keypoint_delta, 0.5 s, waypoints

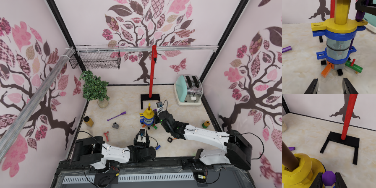R 100 698 431, -32 40 86, 94 -1 35, 17. L 8 776 307, 14 26 95, 99 1 -14, 35. Camera 894, -1 76 65, 100 1 0

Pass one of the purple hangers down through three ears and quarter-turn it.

R547497525421497419373497426 L500500500504500499495500501
